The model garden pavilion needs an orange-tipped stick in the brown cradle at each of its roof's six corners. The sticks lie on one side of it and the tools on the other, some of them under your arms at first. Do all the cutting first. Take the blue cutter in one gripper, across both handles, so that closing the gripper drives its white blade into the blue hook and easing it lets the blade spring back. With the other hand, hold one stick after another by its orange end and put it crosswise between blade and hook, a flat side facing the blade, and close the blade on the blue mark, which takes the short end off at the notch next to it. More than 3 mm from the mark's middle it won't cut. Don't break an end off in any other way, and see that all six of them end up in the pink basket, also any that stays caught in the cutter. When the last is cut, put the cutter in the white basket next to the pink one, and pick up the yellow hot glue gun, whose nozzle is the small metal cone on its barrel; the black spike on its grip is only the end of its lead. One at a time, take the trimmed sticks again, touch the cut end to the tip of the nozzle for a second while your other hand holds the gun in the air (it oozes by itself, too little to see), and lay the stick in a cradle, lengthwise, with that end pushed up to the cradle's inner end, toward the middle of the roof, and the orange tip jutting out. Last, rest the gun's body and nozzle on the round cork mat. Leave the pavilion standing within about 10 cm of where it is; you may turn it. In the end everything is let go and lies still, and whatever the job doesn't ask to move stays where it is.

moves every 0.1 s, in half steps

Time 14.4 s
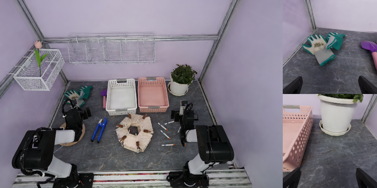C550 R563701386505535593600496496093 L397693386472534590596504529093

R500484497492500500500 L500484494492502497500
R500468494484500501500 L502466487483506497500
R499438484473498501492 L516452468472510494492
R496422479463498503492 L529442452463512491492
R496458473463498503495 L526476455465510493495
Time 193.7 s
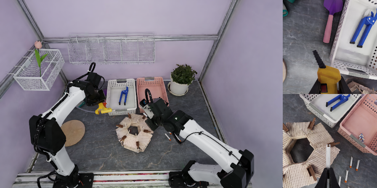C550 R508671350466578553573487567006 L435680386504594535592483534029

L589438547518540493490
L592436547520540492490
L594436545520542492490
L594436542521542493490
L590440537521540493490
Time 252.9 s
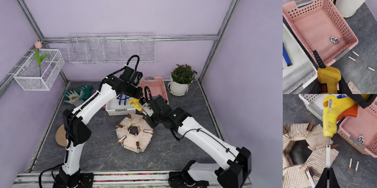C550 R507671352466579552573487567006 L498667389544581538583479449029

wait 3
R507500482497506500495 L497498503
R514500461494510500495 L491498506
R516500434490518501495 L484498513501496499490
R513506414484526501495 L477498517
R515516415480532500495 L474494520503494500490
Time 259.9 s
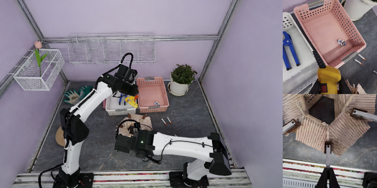C550 R493685313493594534599503513006 L491667394543580541586479453029

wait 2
R501506499499500496495
R501510499
R501514499499500493495
R500516500497500491495
R500516500497500491495
R500516500497500491495
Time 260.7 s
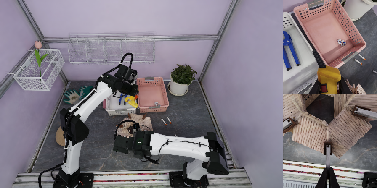C550 R493687313496594533599500513006 L491667394543580541586479453029

R500510497
R501506499
R501502501
R500502503
R499504504
R500504506
R500504506
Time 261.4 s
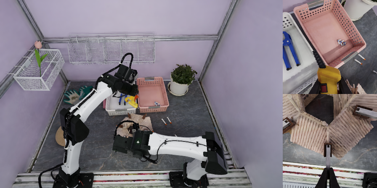C550 R493688314497594533599499512006 L491667394543580541586479453029

R500502503
hold
hold
R500500500499498499523
R501498499500500500523
R503482497501500507517
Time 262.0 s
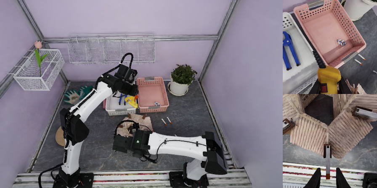C550 R493688314497594533599499512028 L491667394543580541586479453029

R506468497503500514500 L499500501
R507450487503500517500 L494500503500498500490
R509436477504500518500 L493500504
R509438472503496511500 L489500508500496500490
R504440468501490507500 L484500510
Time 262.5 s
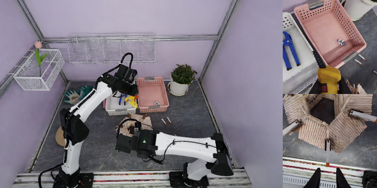C550 R494682312491593534599505512028 L491667394543580541586479453029

R502452487500476500500 L480500514499494501490
R503464506499464496500 L476500515499494501490
R501472518499454493500 L474502517500494500490
R497476523497446491500 L474506517499492501490
R490476521496440493500 L472508517499492501490
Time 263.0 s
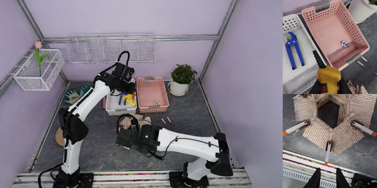C550 R494677315489594532594500533028 L487666398541580543587479456029

R486476520494436491500 L472508517499492501490
R483480520494434491500 L467508518499492501490
R480484520494434491500 L464508521499492501490
R481486518493434490500 L463510520499490501490
R481484518493434490500 L463508520499490501490
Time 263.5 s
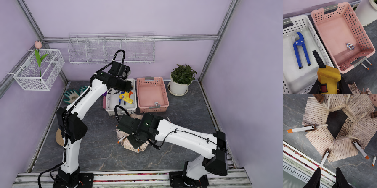C550 R493675322486596525578494562028 L481666402539580545590479461029

R481484518494434491500 L465510518499492501490
R483484517494434491500 L465510518499492501490
R484486518494434491500 L463510520499490501490
R484486518493434493500 L463510517499490501490
R484490518492434491500 L463510517499492501490
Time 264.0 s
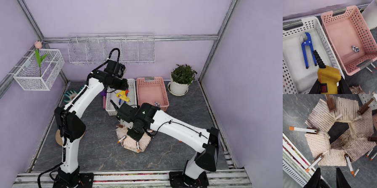C550 R491673329487597519551490585028 L475666405536580547592479466029

R484490518492434491500 L463510517499492501490
R483492517492434491500 L465510515499492501490
R484494515492434491500 L466510514499492501490
R487494515492434491500 L470510513499492501490
R487496515492436491500 L472510511499492501490
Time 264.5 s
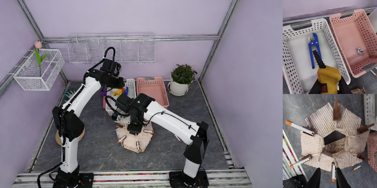C550 R489673337490599513517489598028 L469666408534580549593479470029

R486498514492436491500 L472510511499494501490
R486500511490438493500 L473510510499494501490
R490500501490452496500 L479510507
R492500497492458497500 L483510506
R492498494492462497500 L486510503499496501490
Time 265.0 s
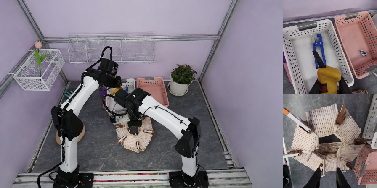C550 R488674342494599508487491599028 L465666410533580550594479473029

R487498498492464497500 L486510503
R489500500492470500500 L487510501
R490504499490470499500 L486510503
R492502497490470499500 L484510504499496501490
R490500496492474500500 L484510504
